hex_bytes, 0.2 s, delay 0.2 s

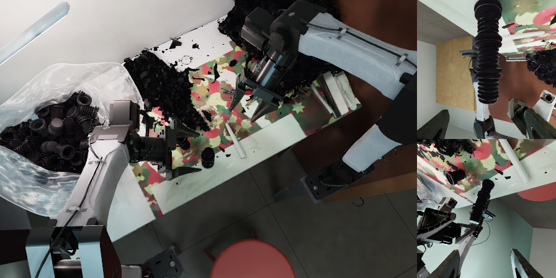R 85 618 255, -45 71 -54, 89 32 -33, 59. L -32 661 167, 90 43 5, -6 0 100, 87. Camera 798, 0 96 29, 100 0 0

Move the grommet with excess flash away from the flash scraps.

8008008008008008005DD7F083E77C7EF8BFA8613F
